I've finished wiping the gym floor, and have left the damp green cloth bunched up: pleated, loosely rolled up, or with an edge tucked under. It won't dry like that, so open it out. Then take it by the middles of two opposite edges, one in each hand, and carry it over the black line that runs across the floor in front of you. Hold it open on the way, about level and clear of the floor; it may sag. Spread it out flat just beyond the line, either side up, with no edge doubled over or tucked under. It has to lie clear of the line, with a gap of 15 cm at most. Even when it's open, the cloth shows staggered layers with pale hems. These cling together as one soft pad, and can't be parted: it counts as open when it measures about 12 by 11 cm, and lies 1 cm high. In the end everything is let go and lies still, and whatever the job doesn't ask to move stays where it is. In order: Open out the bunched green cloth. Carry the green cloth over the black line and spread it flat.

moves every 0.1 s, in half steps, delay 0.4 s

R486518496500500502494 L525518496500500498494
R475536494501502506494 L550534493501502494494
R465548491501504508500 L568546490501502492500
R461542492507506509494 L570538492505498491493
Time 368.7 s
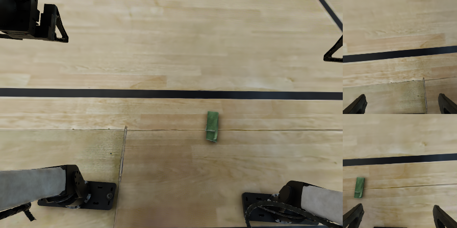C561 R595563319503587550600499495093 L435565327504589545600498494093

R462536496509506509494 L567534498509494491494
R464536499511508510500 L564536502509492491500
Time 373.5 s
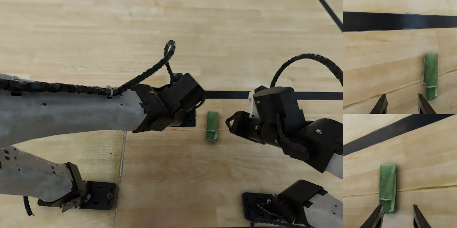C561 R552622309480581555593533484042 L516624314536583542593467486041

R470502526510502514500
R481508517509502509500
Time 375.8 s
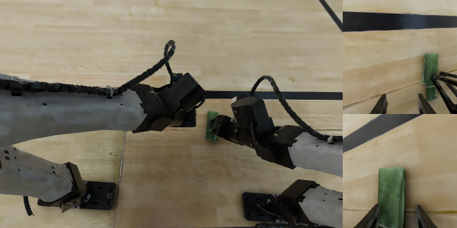C561 R544636314475579556590540485050 L516624314536583542593467486041

R503504496
R503504496
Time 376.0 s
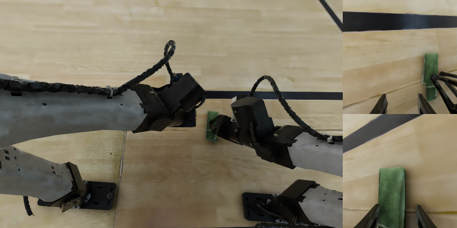C561 R544636314474579556590540485050 L516624314536583542593467486041

R503504496
R503504496
R503502496
R503502496
R502502498
R503502496
R503502496
R502502498
R502502498
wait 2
R502498498498500498482
R502494498498500498482
R500494500498500500474
R504496501498502498483
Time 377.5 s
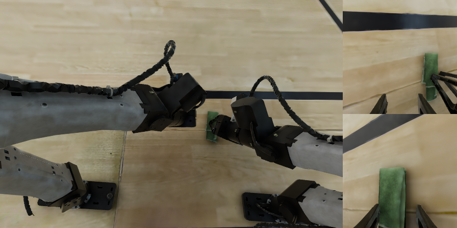C561 R544636314474579556590540485050 L516624314536583542593466486041

R502500500498502498482
R502504498499500496490
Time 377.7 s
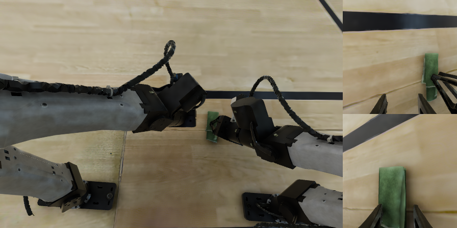C561 R544636313474579555590541485037 L516624314536583542593466486041

R500504498499500496486
R502504500498500498490
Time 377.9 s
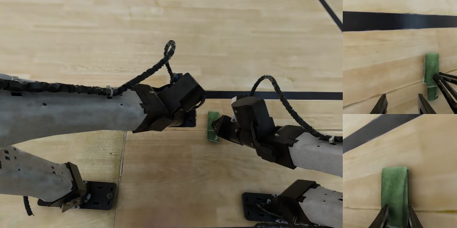C561 R544636314473579556590541485022 L516624314536583542593466486041

R504504501498502498492
R502502500500500498492
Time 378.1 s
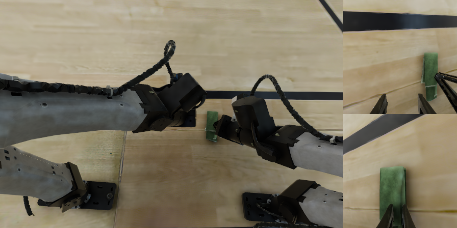C561 R544636314473579556590541485012 L516624314536583542593466486041

R500502500500500498492
hold
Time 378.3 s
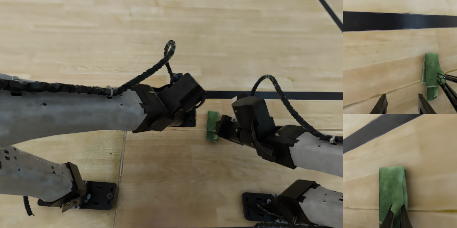C561 R544636313474579556590541485009 L516624314536583542593466486041

hold
hold
